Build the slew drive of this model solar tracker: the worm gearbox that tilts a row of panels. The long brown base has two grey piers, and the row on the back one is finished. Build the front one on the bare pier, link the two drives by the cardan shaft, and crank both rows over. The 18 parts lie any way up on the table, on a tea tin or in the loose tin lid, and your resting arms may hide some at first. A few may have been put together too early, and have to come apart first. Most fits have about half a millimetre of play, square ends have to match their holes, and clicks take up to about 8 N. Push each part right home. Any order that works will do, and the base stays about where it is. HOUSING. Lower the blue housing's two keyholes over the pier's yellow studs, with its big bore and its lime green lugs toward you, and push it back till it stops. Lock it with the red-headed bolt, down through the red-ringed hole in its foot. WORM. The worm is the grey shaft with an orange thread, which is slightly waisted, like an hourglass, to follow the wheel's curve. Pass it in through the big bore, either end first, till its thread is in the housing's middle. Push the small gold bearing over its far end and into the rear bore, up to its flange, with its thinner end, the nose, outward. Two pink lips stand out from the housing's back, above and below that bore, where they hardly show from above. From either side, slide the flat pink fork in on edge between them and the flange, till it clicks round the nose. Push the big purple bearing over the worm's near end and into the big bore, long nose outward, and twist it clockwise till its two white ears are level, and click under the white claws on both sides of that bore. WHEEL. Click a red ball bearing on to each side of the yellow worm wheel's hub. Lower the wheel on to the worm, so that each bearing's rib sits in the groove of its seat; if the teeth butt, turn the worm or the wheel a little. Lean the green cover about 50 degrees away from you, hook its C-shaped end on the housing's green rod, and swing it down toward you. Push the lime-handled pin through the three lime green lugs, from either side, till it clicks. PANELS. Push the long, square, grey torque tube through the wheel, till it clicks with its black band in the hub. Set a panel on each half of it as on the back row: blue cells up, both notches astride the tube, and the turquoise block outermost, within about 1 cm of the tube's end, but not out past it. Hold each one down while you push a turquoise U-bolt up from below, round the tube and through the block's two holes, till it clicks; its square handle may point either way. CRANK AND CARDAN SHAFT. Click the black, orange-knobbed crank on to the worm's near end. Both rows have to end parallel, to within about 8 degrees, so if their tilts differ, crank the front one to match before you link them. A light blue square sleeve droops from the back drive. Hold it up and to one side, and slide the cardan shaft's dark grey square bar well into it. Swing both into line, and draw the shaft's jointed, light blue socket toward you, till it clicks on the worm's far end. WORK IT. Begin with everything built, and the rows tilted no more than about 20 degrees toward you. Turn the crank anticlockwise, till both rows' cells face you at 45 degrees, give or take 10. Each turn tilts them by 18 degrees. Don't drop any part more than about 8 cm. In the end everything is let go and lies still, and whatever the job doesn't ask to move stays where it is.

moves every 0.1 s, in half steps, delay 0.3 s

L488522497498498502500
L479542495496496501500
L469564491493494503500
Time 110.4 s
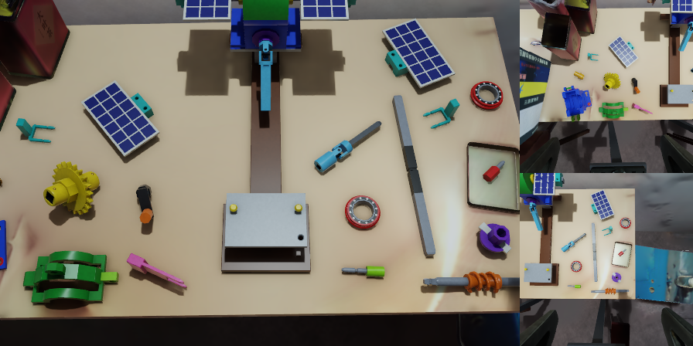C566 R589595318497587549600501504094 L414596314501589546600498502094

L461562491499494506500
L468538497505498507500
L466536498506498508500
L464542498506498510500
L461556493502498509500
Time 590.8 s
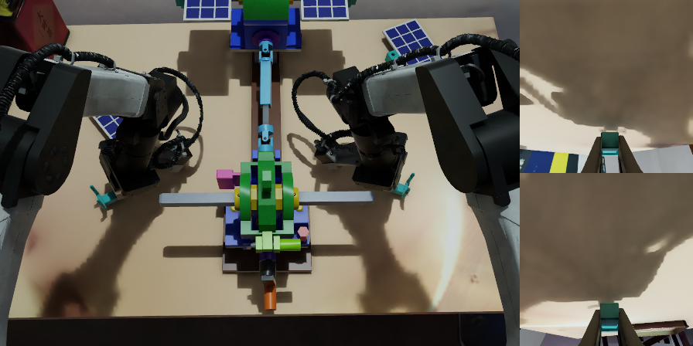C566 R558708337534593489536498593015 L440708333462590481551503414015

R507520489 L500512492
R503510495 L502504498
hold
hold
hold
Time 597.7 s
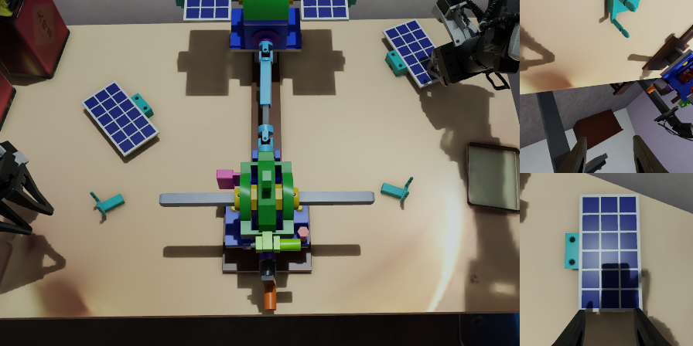C566 R585698395479586546591500541044 L422677310562573471575455548044

R494526507498500500511
R492528508498500500506
R491528510
R488528509
R486532507
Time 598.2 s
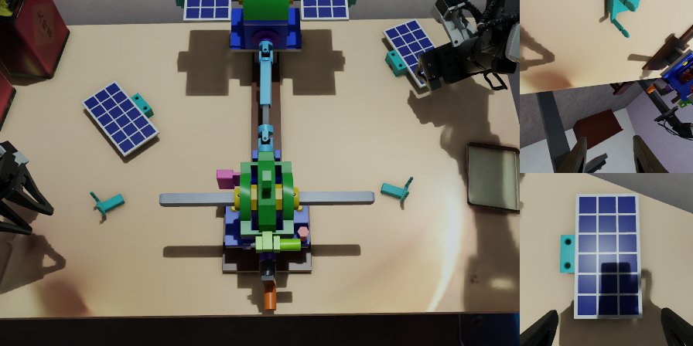C566 R585700397479586546591500541093 L422677310562573471575455548044

R484532507
R487530503
R487526501
R486522499
R484524498
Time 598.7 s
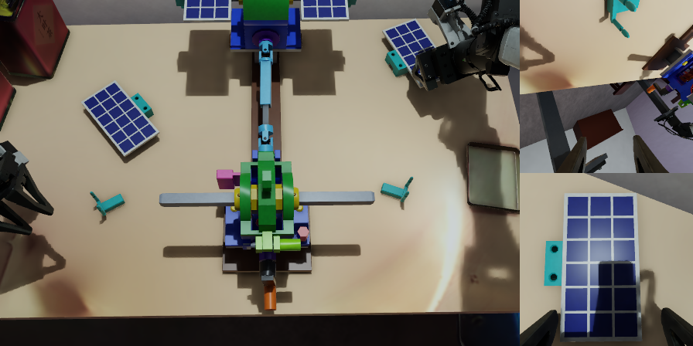C566 R586705400479585548591499541094 L422677310562573471575455548044

R482532496494500501500
R481532492492500500500
R482530488492500500500
R481524483492500500500
R483518486492500498500
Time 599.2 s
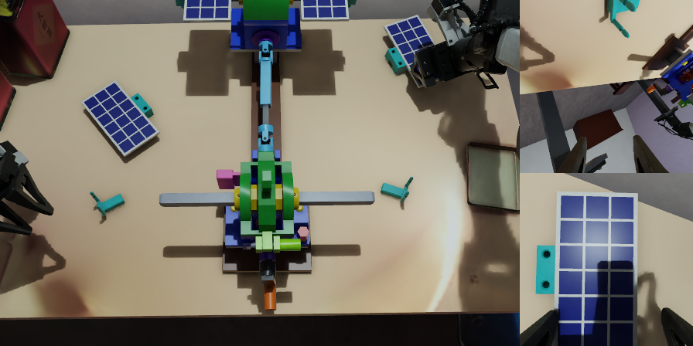C566 R586706403479584549591499541094 L422677310562573471575455548044

R482516488494500499500
R482516488494500499500
R484516488494500499500
R489516487494500499500
R497516487494502499500
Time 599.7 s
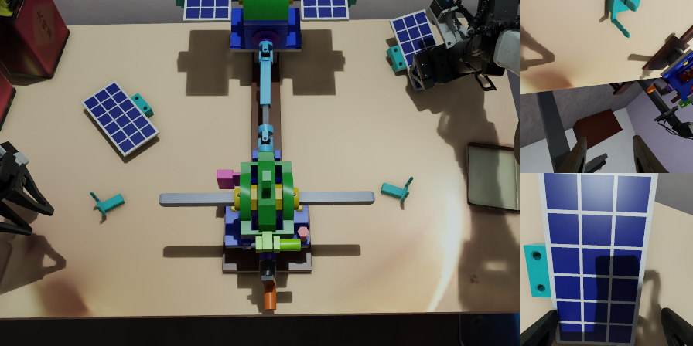C566 R585707403479585548591500541094 L423677310562573471575455548044

R505516489494502499500
R507514489
R507514489
R507514489
R507514489
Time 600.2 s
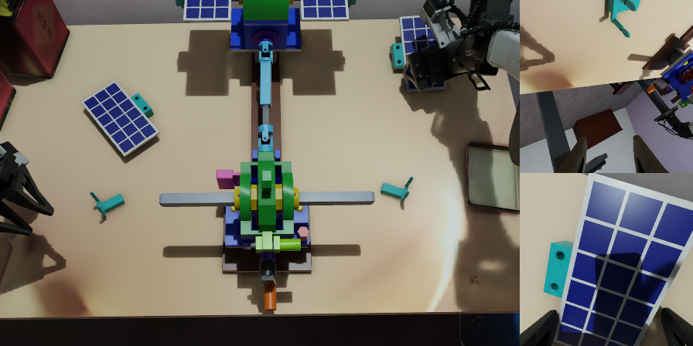C566 R582708403478585548591501541094 L423677310562573471575455548044

R507512489
R505512489
R502512490
R502512492
R502510492
R502510492
R502510492
R501510494
R501510494
R501510494
R501508494
R501508494
R501508494
R501508494
R501508494
R501508494498500498460
R501508494498500498460
R505510495499500496460
R501506494498498498460
R500500500500500500460
R500500500500500500473
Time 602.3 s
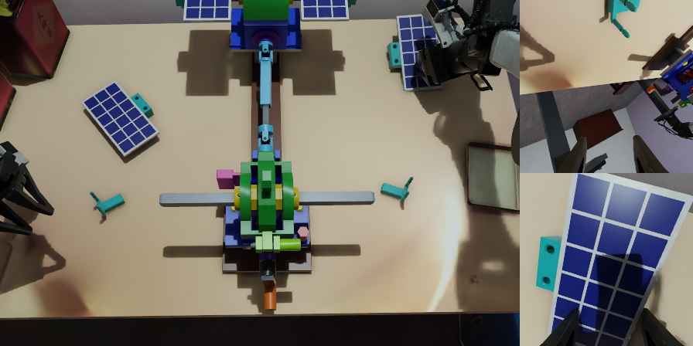C566 R584707403478585548592501540052 L422677310562573471575455548044

R492500498499498504488
R490500500
R490500500
R492500498
R492498498
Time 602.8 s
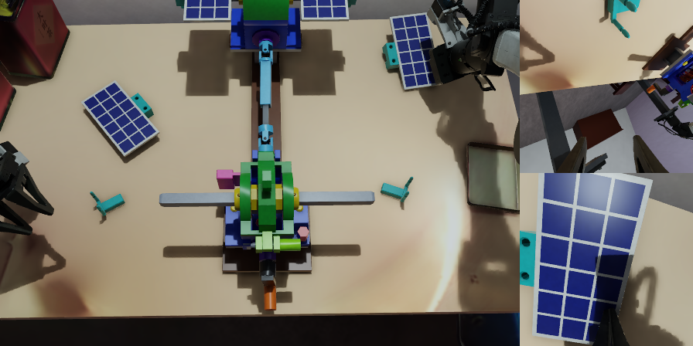C566 R586708403481585549593499538000 L422677310562573471575455548044

R492492498
R492486498
R492478498
R494472499
R494460499
R494448499
R492450498
R491450502
R493448505
R492448506
R494448507
R494448507
R493448511505498505500
R494446517507498504500
